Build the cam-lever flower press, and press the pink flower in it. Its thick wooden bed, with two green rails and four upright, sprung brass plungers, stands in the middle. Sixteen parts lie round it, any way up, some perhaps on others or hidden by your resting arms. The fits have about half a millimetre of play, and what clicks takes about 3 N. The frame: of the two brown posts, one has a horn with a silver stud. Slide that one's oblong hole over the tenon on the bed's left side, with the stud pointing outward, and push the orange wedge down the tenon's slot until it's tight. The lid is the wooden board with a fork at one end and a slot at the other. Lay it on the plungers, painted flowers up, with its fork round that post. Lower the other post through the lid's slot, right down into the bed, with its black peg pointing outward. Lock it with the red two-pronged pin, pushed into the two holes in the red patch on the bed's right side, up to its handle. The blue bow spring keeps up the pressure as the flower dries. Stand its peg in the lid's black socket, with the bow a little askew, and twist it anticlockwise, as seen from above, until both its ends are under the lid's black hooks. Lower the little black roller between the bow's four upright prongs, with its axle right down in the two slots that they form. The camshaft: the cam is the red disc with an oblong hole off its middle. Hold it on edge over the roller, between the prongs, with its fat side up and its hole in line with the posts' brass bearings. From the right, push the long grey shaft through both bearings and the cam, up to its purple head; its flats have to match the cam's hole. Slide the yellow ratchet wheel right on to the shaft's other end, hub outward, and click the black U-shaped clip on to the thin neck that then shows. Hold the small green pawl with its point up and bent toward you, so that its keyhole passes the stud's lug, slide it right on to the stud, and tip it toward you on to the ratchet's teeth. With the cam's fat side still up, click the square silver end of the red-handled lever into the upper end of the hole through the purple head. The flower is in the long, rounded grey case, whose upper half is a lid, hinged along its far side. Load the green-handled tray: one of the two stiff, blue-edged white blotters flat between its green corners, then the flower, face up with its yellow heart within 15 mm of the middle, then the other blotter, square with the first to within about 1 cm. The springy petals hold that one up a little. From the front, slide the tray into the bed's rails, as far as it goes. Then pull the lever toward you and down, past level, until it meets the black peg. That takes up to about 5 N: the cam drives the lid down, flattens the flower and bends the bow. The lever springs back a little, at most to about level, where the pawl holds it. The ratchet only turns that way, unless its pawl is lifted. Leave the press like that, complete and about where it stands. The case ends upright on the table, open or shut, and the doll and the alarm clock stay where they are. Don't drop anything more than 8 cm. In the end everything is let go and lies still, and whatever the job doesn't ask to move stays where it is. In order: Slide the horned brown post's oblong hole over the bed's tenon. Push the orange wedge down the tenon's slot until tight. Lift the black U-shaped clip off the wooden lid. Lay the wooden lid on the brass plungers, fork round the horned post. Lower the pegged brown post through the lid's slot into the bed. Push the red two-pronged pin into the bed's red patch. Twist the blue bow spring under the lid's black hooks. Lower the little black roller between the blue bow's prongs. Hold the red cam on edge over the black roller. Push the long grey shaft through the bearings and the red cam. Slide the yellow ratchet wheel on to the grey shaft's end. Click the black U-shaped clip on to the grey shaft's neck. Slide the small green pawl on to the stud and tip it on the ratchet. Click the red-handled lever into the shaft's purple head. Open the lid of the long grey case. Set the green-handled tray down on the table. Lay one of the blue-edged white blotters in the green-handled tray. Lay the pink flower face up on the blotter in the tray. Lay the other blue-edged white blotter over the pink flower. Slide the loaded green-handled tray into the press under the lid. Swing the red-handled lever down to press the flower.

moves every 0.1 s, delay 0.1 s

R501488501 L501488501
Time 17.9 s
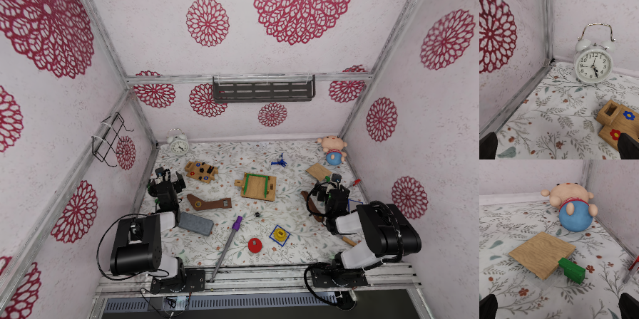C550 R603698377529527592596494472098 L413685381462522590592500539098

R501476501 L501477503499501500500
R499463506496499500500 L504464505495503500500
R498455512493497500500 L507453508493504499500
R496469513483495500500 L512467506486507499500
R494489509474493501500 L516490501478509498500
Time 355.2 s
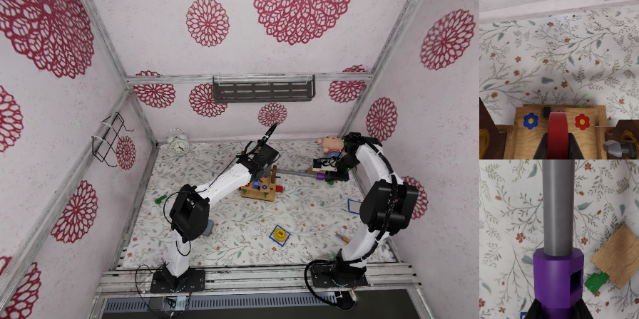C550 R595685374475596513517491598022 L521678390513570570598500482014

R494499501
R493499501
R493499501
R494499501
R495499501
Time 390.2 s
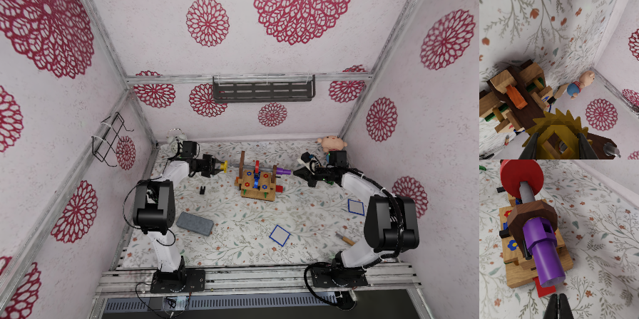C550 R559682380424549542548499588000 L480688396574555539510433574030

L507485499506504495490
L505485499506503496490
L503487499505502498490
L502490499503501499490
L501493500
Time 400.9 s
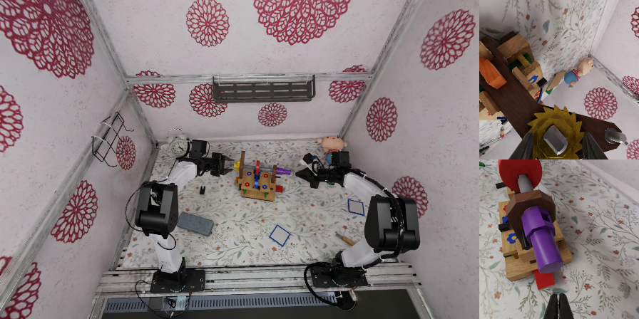C550 R562683379424550542548499588000 L489681393578551538510431572041

R502496503 L492492488
R502496503 L489508489502501505500
R501497502 L480519490504501509500
L470527489508501513500
L463531489511501517500
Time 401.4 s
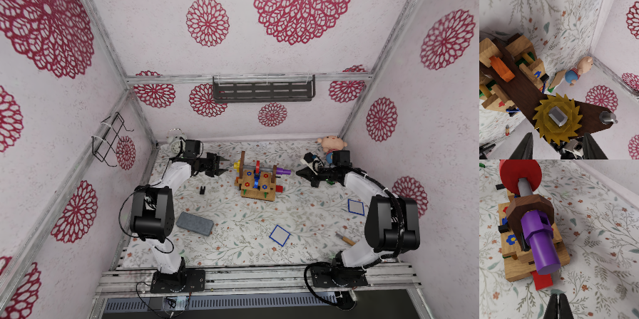C550 R562682380424550542548498588000 L484682391576552538514429569041

L467528490511501516500
L468527490513502519500
L467528490515503521500
L474522492513503518500
L474522492514504520500
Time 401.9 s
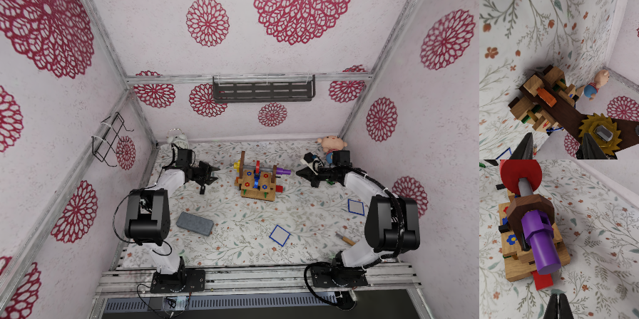C550 R562682380424550542548498588000 L472693386567561543529426561041

L474523492515505522500
L473525490516506525500
L472525491517507527500
L477521493517508527500
L481518494518509527500
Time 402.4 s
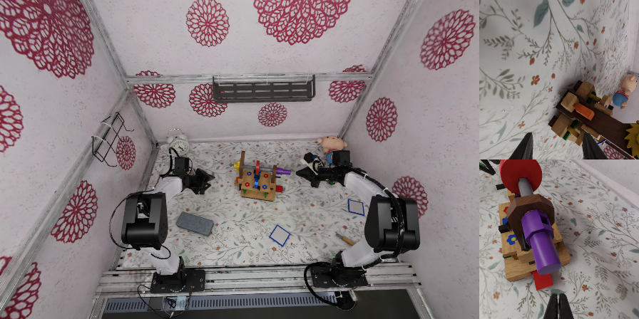C550 R562682380424550542548498588000 L464702382555569547551427546041

L484515497517509528500
L485513498517509528500
L486511499517509528500
L486510498517509528500
L486508498516508529500
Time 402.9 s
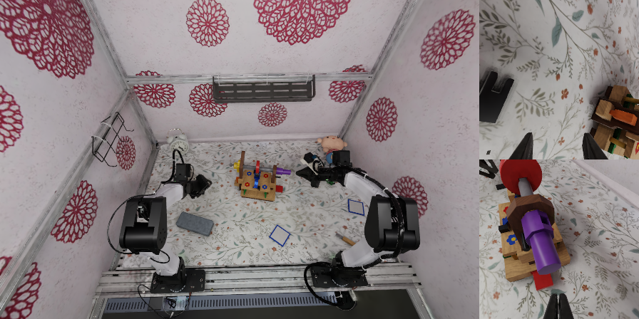C550 R562682380424550542548498588000 L460707381540574554575439527041

L485507499516508529500
L485505498515508529500
L483505498515508529500
L483503497514508529500
L483502497514507528500
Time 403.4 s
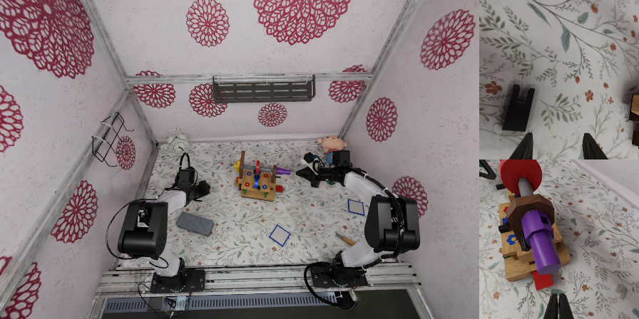C550 R562682380424550542548498588000 L456711379525575561592461509041

L486500499511505522500
L487499499510504521500
L487498499510504521500
L488498496509504520500
L487498495508503519500
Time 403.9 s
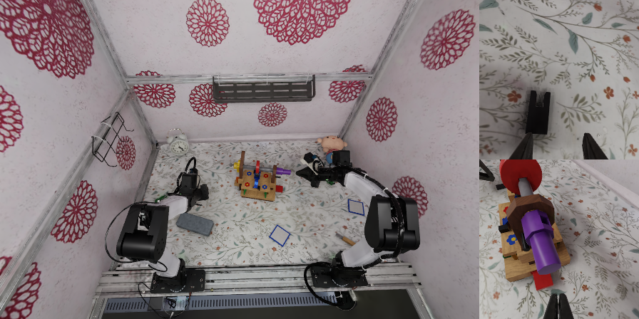C550 R562682380424550542548498588000 L453712378514573567598483498041

L487497496508502519500
L490497498506501515500
L492498498504500511500
L493498499503500507500
L494498498503499505500
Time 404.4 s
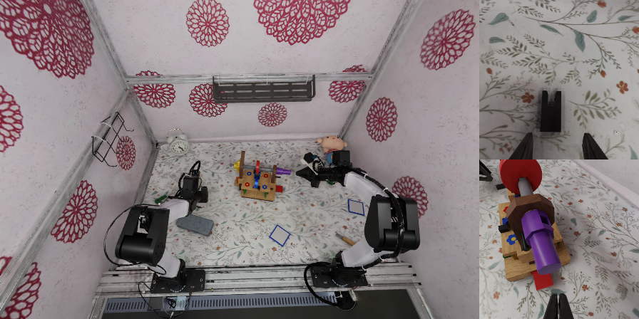C550 R562682380424550542548498588000 L451711378507572569600495494041

L495498498503499504500
L495499498503499504500
L496499498502499503500
L498499499
hold
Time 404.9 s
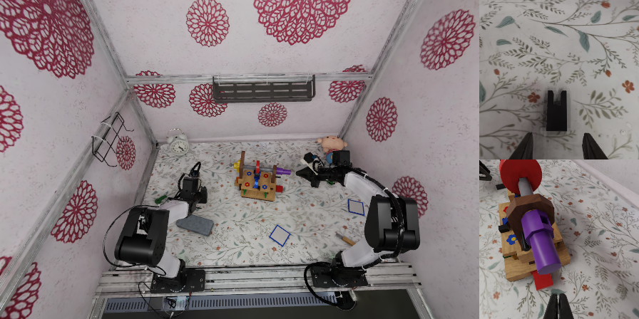C550 R562682380424550542548498588000 L450711377504570571600499495041

hold
hold
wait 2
L500510503
L499517505
L498521506
